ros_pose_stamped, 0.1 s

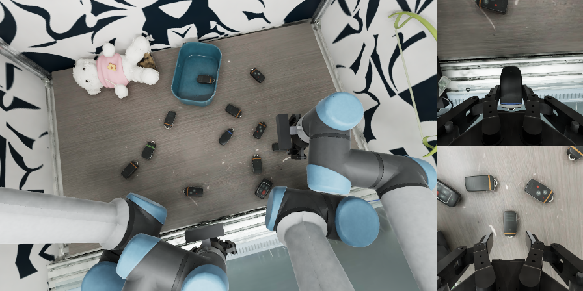R 245 -259 90, 0 0 -100, 98 -19 0, 53. L -1 61 92, -1 -1 -100, -5 -100 1, 37. Camera 160 3 744, 20 -5 -98, -24 -97 0
right_pose: {position: {x: 0.2445, y: -0.2589, z: 0.0904}, orientation: {x: -0.773, y: -0.635, z: -0.001, w: 0.002}}
right_gripper: {position: 0.0532}
left_pose: {position: {x: -0.0006, y: 0.0611, z: 0.0922}, orientation: {x: 1.000, y: -0.024, z: -0.004, w: 0.004}}
left_gripper: {position: 0.0366}

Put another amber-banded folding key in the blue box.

right_pose: {position: {x: 0.2444, y: -0.2589, z: 0.0908}, orientation: {x: -0.772, y: -0.636, z: -0.001, w: 0.001}}
left_pose: {position: {x: -0.0741, y: 0.0770, z: 0.0800}, orientation: {x: 1.000, y: -0.008, z: 0.000, w: -0.001}}
left_gripper: {position: 0.0003}
